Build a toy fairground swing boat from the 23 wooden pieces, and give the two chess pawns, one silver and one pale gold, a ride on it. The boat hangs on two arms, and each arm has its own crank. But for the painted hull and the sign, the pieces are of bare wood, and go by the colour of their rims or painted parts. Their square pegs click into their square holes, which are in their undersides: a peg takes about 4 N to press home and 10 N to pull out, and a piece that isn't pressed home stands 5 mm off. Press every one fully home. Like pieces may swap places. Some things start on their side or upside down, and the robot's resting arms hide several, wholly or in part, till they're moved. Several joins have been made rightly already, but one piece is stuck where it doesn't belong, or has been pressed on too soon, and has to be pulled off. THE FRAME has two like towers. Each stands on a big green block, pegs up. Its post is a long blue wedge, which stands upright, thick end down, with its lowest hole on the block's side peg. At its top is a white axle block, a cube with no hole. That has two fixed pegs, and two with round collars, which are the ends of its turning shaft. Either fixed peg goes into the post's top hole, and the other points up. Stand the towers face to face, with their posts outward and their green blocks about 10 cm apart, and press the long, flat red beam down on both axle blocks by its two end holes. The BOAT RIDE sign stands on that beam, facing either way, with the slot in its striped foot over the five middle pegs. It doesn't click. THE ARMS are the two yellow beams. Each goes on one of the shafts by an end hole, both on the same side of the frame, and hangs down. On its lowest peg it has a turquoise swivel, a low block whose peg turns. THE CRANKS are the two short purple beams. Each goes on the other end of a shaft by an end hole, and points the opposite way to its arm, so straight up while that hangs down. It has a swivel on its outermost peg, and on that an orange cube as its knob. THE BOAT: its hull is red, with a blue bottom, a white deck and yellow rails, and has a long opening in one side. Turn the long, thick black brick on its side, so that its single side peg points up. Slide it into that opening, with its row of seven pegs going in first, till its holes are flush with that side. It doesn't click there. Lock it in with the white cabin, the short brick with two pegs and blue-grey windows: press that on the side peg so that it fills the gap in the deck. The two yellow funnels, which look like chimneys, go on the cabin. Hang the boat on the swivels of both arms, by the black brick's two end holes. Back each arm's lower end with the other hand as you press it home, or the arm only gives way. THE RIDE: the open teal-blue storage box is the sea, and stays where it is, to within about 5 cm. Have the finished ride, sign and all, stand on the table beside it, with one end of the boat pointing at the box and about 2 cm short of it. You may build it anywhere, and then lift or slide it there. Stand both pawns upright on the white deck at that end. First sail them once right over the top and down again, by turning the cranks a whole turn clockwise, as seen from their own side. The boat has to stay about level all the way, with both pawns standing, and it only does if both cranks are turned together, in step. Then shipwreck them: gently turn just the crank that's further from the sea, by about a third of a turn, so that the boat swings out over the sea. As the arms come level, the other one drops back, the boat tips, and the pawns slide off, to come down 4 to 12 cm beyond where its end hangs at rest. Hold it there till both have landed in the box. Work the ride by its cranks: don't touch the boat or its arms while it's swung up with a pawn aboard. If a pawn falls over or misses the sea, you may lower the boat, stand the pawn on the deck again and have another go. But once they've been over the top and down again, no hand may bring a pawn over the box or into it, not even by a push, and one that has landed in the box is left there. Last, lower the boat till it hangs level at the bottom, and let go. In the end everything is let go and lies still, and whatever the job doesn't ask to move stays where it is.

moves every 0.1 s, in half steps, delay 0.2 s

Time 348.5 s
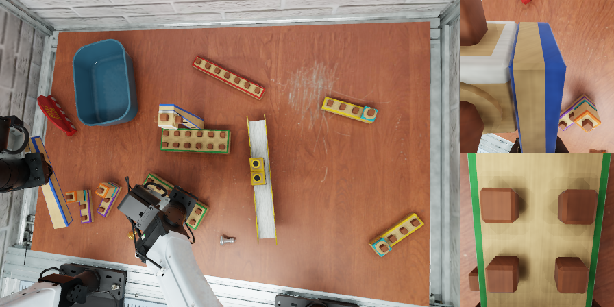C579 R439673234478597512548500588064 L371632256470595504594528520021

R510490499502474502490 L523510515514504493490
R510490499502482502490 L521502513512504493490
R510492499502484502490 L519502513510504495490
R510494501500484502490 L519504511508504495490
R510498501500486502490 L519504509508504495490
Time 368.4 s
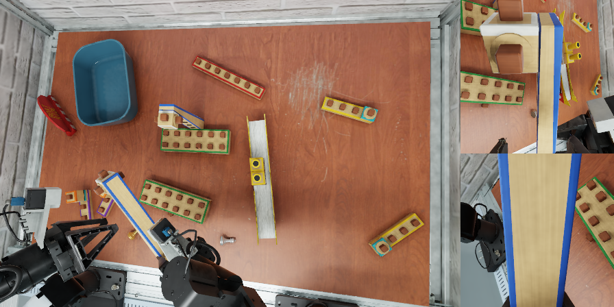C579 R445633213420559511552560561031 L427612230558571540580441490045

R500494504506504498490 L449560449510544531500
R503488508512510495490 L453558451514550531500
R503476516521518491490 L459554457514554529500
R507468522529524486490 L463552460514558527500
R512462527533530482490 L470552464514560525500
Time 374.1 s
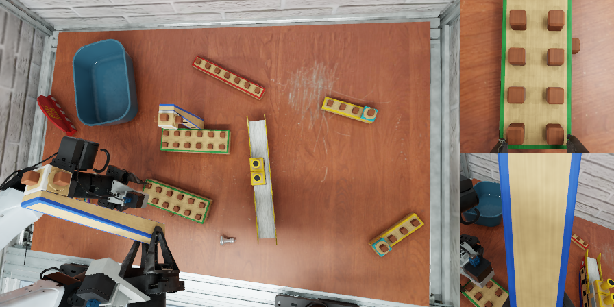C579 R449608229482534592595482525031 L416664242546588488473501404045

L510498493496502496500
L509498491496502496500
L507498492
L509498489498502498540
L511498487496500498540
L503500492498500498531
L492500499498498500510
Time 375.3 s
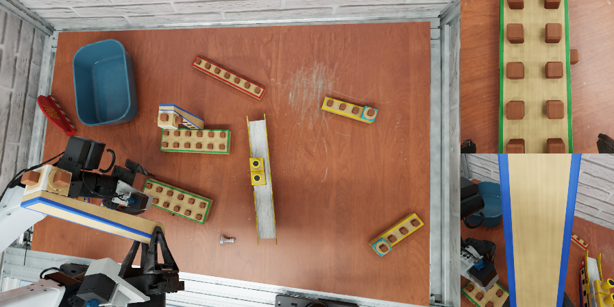C579 R449608229482534592595482525031 L419665241548587486470501404093

L507528490
L503522492
L503520492
L501520490496496502500
L501520490496496502500
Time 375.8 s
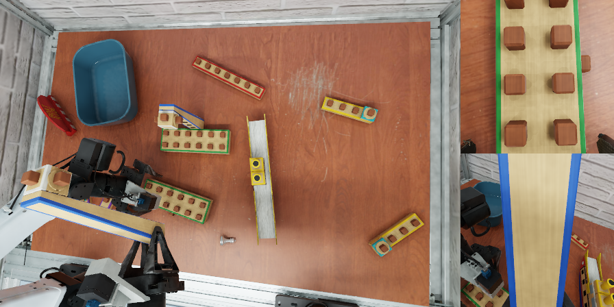C579 R449608229482534592595482525031 L422669241548587486469502405093

L499518490496496502500
L497516490496496502500
L495512490496494502500
L493512490494494502500
L493510488494494502500
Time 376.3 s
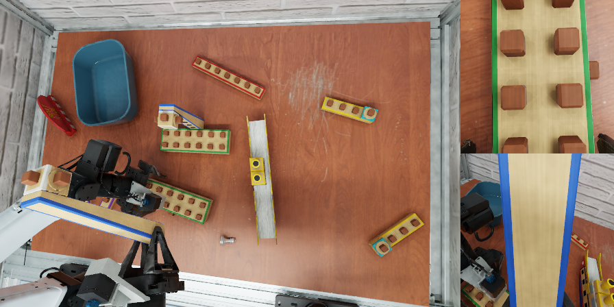C579 R449608229482534592595482525031 L424672241548587487469503405093

L493508488494496502500
L493506488496496502500
L491506489496496502500
L491506489494496502500
L491506489494496502500
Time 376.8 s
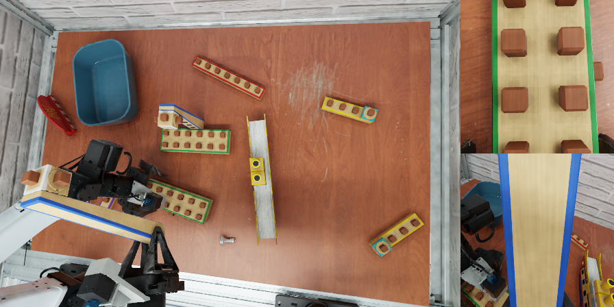C579 R449608229482534592595482525031 L424673241548587487469503405093

L491504491494496502500
L491504491496496502500
L491504491496496502500
L491504491496496502500
L491504491496496504500
L491504489496496504500
L491504491496496504500
L489504491496496504500
L489504491496494502500
L489504491496494502500
L489504491496494504500
L489502491494496504500
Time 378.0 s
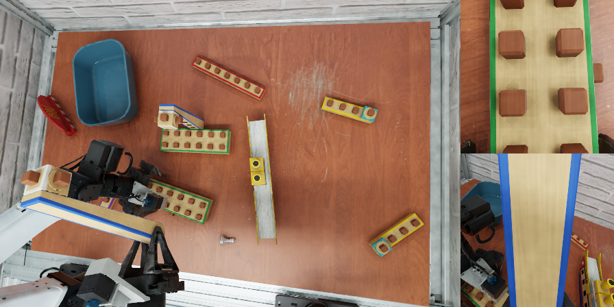C579 R449608229482534592595482525031 L425673241548586486469503405093

L489502491496496502500
L489502491496496502500
L490502493496496502500
L489502491496496504500
L489502491496496504500
L489502491496496504500
L489502491496496504500
L490502493496496502500
L490502493496496502500
L492502493496496502500
L492500493
L492500493
L489500491
L485502489
L490500493
L496496500
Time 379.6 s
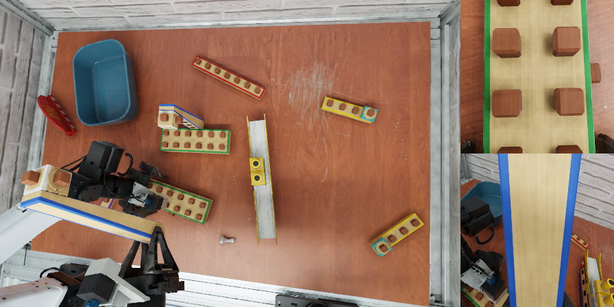C579 R449608229482534592595482525031 L424673240548586486469501405093

L498494504
L498494504
L496494504
L496494504
L496494504
L496494504
L496494504
L496494504
L498494504
L498494504
L498494504
L498494504
L498494504
L498494504
L498496504
L498496506
L498496506
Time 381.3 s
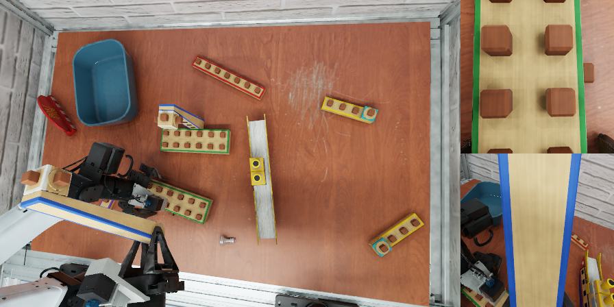C579 R449608229482534592595482525031 L424674239548587484470499405093

L498496506
L498496506
L498496506
L500496506
L500496506
L500496506
L500496506
L500496506
L500496506
L500496506
L500498504
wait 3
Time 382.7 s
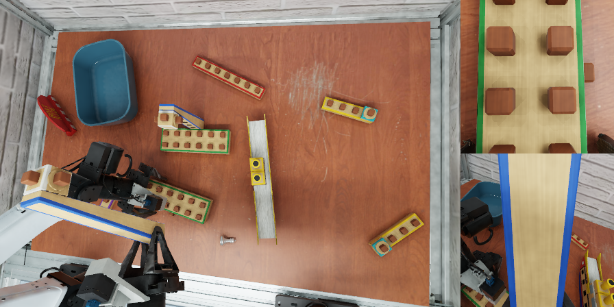C579 R449608229482534592595482525031 L424673239548587485470500405093

L498502502502500502460
L498502502502500502460
L498502502502500502460
L500502500500500500460
L500502500500500500460
L500502500500500500460
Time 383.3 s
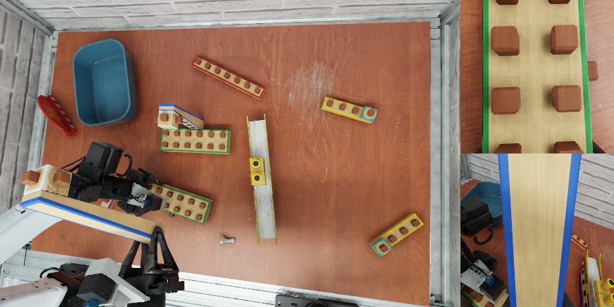C579 R449608229482534592595482525031 L424673239548587485470500404063

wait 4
L500488500
L500472500
L504434502494492498490
L512398503490486495490
L524372506481474487490
L530366500473466484490
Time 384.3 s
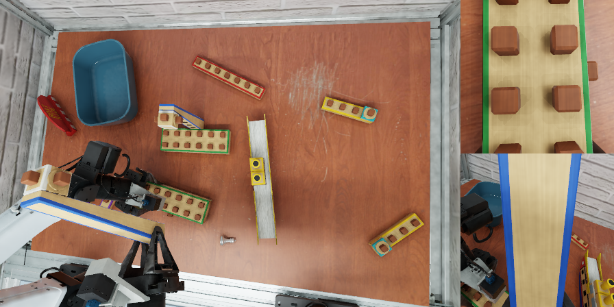C579 R449608229482534592595482525031 L423671239546587485471499404064

L533370488463462480490
L535374482456460477490
L537370482454458475490
L539366485456456473490
L539372485460460474490
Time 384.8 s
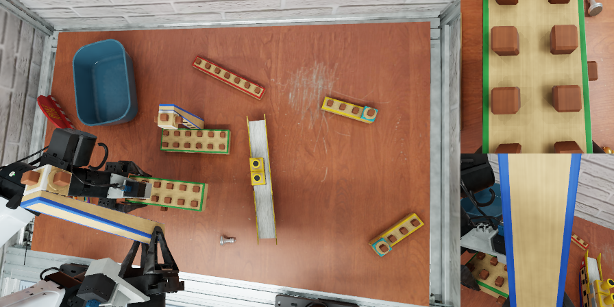C579 R449608229482534592595482525031 L427647244554584488492490401064

L537382486464464474490
L533400486469472478490
L531416484473478480490
L527432480481484481490
L527444476487490483490
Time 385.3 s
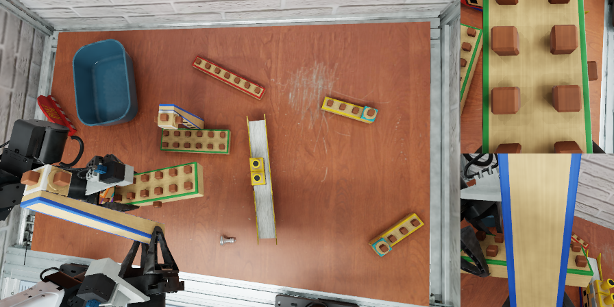C579 R449608229482534592595482525031 L431628244563577487514473405064

L523452477493496482490
L523458479497500484490
L523464480497502484490
L523468482499504484490
L523470486499504484490
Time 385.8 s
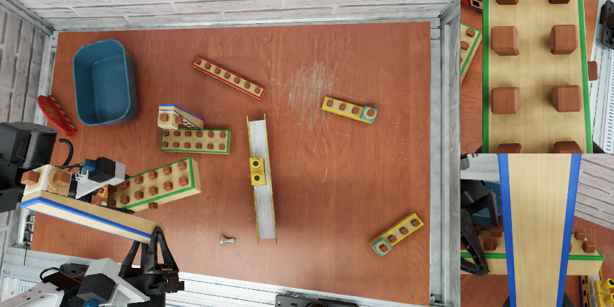C579 R449608229482534592595482525031 L432623242565575487522465409064

L521472487501506486490
L521474487501506486490
L521474489501506486490
L519474491503506486490
L519474491503506486490
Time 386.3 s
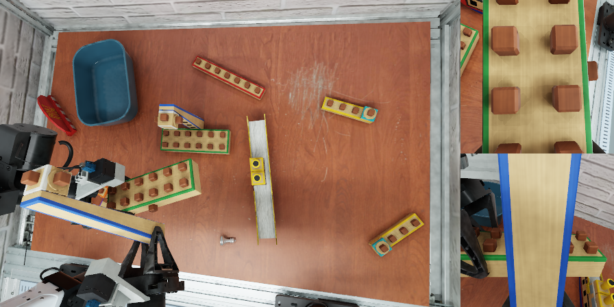C579 R449608229482534592595482525031 L432623241565575487523464409064

L519474491503506486490
L519474491503506486490
L519474491503506486490
L520476493503504486490
L514482497503504488490
L508490501501502492490
L506496504
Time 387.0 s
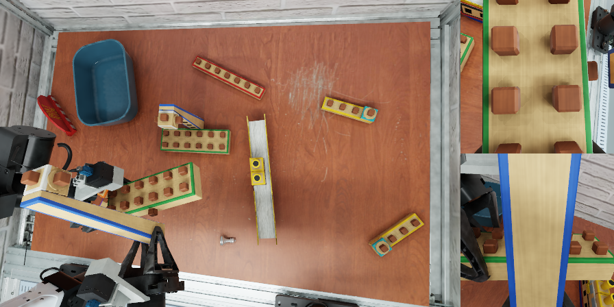C579 R449608229482534592595482525031 L434620240568572486520464409064

L504498504
L504498506
L502498506
L502498506
L502498506
L502498506
L502500506
L502500506
L502500506
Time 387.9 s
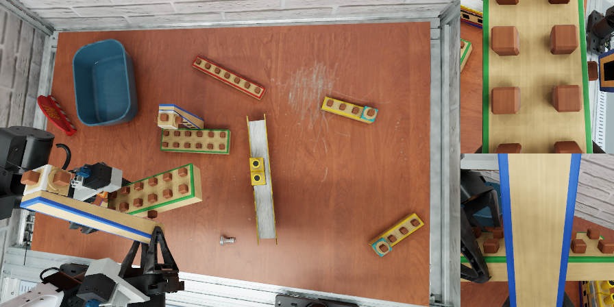C579 R449607229482534592595482525031 L435619239569571486519463409064

L502500506
L502500506
L502500506
L502500506
L502500506
L500500504
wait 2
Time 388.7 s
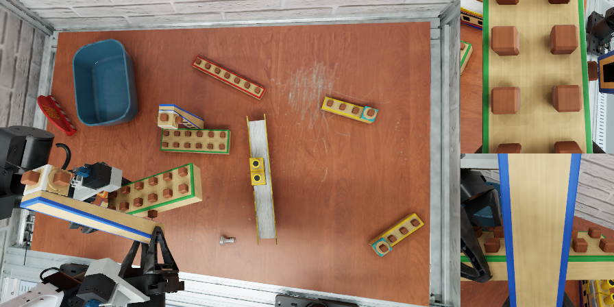C579 R449607229482534592595482525031 L435619240570570486518463409064

hold
L500502500
L500500498502504500490
L500500496
L500500494
L500500494
L499500492
L499500492
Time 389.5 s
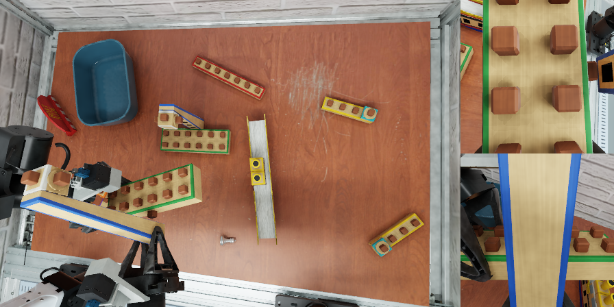C579 R449607229482534592595482525031 L435619240570570486517465408064

L499500490
L499500490
L499500490
L499500492
L499500492
L499500492
L499500492
L499500492
L499500492
L498500494
L498502494
L498504496
L498504496
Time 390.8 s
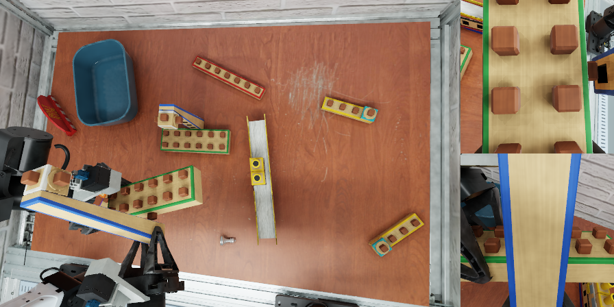C579 R449607229482534592595482525031 L435618239570570486516465408064

L498504496
L498504496
L498504496
L498504496
L498504496
L498504496
L498504498
L498504498
L498504498
L498504498
L498504498
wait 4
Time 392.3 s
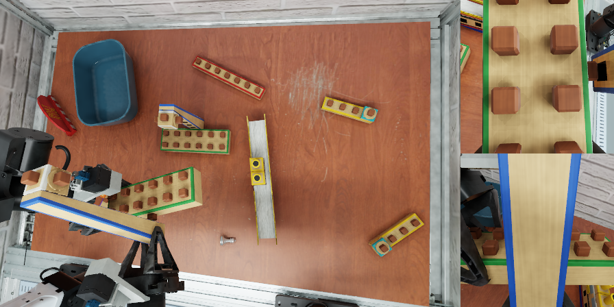C579 R449607229482534592595482525031 L435619239570570485517464408064

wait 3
L500500500498502500490
L502498498
L502498496
L504498498498502498490
L504496496
L504496496498502496490
L504496494
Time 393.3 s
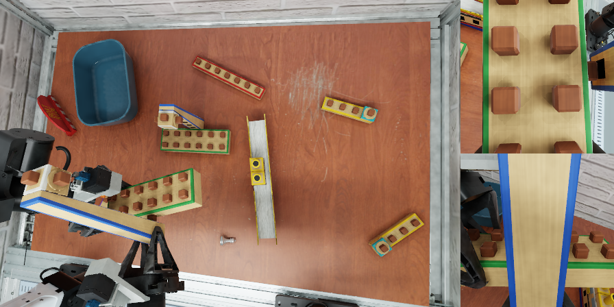C579 R449607229482534592595482525032 L435619238569570484517463408064

L506496494496502496490
L504496494
L504496494
L506496494
L506496494496502496490
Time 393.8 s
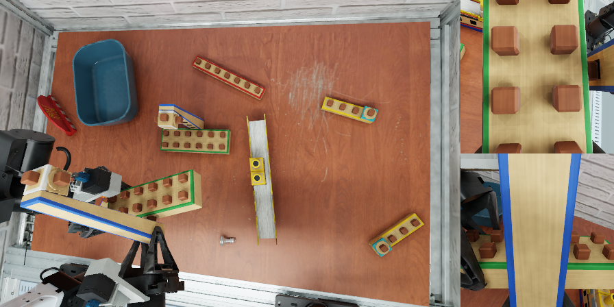C579 R449607229482534592595482525032 L435619237570570483516462409064

L506496494
L504496494
L504498494
L504498494
L504498496
L504498496
L504496496
L504498496
L504496496
L504496496
L504498496
L504496496
L504496496
L504496496
L504496496
L504496496
L504496496
L504498498
L504498498
L504498498
L504498498
L504498498
L504498498
L504498498
L504498498
R500500502 L504496496504502500490
L502496494506500500490
R500502502 L502496494506500502490
L499498492
L502496494
L501496492504502502490
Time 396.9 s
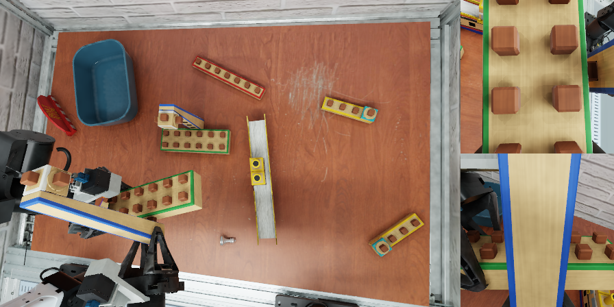C579 R449607229482534592595482525032 L435618237571569483516462409064

L504492494504502500490
R502502502 L504490494506502498490
L501490492
L501492492504502500490
L499494488
R500502502 L497498488502502504490
L497500488
L499500488
L501496490502502502490
L505492490504502500490
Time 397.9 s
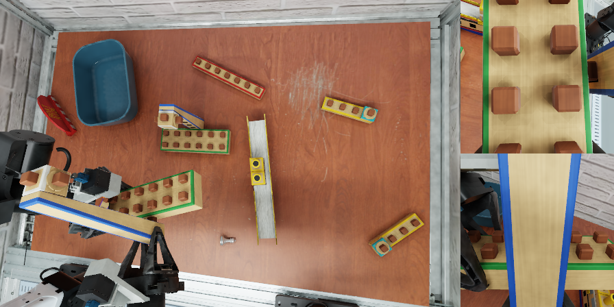C579 R449607229482534592595482525031 L436618237571568484516462409064

L505488492504502498490
L505484492504502496490
L501488488504502498490
L499490488502502500490
L497496486502502504490
L495502484500502506490
R500504500 L499500484
L501498486502504502490
L503494486
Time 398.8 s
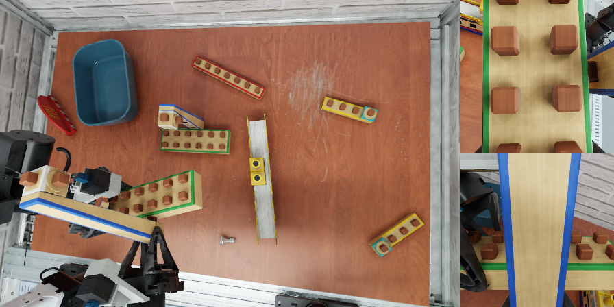C579 R449607229482534592595482525031 L436618237571568484516462409064

L503490486502502500490
R500500498 L501492488
R498498496 L499494492504500502490
R498498496 L499494492
R498498496 L499494492
L499494492
R498498496 L499494492
L499494492
L502496494
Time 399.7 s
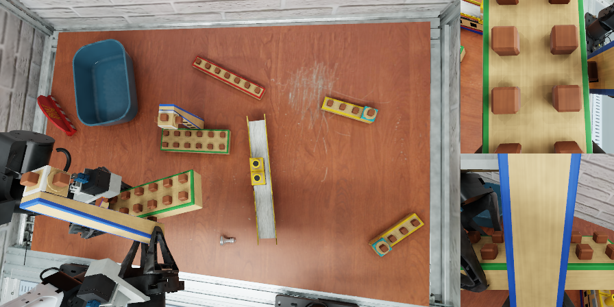C579 R449608229482534592595482525031 L435619237571569484516463409064

L502496494
L502498494
L502498494
L502498494
L502498494
